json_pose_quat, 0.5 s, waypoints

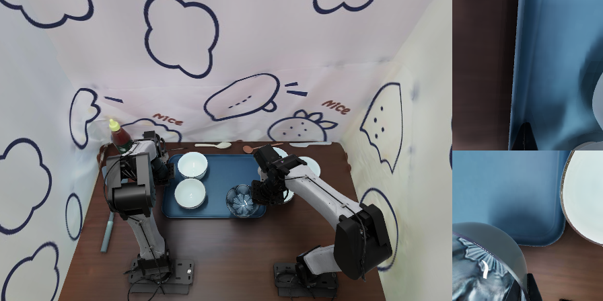R 208 -78 105, 1 22 -97, -3 -97 -23, 7. L 313 254 16, 1 -18 -98, 14 -97 18, 0. Camera -156 43 925, 57 -1 -82, 2 -100 2
{"right": {"position": [0.208, -0.078, 0.105], "rotation": [0.113, -0.993, 0.017, -0.004], "gripper": 0.007}, "left": {"position": [0.313, 0.254, 0.016], "rotation": [0.089, 0.993, 0.072, 0.000], "gripper": 0.000}}

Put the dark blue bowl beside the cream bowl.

{"right": {"position": [0.160, -0.216, 0.114], "rotation": [0.125, -0.992, -0.003, 0.009], "gripper": 0.000}, "left": {"position": [0.313, 0.256, 0.007], "rotation": [0.067, 0.995, 0.076, -0.002]}}
